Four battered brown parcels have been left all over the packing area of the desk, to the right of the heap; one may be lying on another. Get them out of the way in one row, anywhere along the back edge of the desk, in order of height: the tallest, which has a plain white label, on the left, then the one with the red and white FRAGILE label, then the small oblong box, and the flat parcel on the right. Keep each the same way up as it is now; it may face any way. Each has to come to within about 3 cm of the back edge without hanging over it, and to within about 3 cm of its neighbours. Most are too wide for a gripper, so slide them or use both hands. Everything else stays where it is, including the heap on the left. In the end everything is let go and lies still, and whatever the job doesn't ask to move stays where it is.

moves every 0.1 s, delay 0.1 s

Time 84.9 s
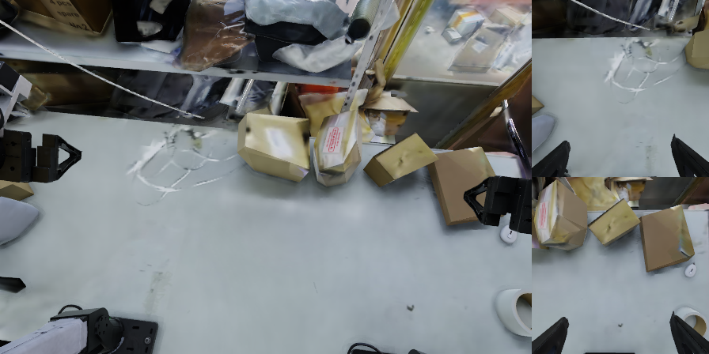C566 R588600287505587549599501488091 L414598305507586551599500487091

done
